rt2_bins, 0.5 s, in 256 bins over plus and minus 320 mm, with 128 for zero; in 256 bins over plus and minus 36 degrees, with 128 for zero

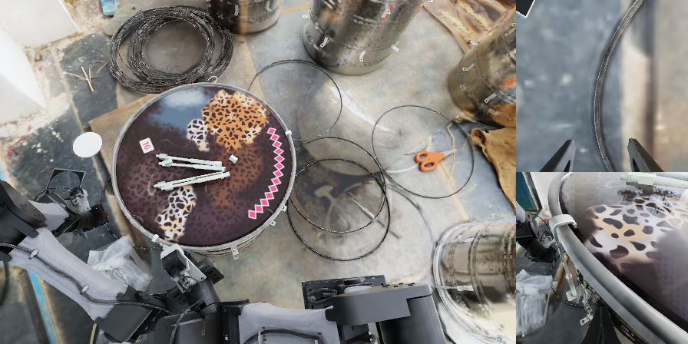R 124 145 399, 81 41 -42, 48 -88 6, 0. L 292 524 58, 25 9 -96, 39 -92 2, 52. Camera 72 9 1019, 35 -6 -93, -8 -100 4

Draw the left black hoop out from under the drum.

0 134 125 129 117 136 134 255 128 128 120 128 128 128 109
